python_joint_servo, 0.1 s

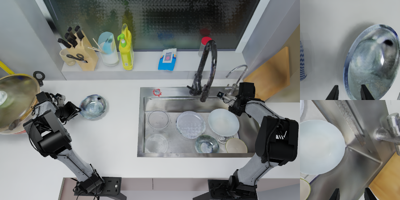R joints -8 103 63 -20 8 -67, 418 -393 277, 47 -21 -86, 70 -50 51, 34. L joints 37 111 73 -40 32 -1, 365 477 271, 47 -30 -83, 43 -74 51, 31. Camera -104 49 1167, 52 3 -85, 3 -100 -2
right.servo_j([-0.138, 1.790, 1.096, -0.353, 0.142, -1.167])
right.gripper.move(0.034)
left.servo_j([0.654, 1.932, 1.271, -0.690, 0.559, -0.011])
left.gripper.move(0.031)

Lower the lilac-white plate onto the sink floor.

left.servo_j([0.622, 1.986, 1.249, -0.599, 0.549, -0.047])
left.gripper.move(0.032)
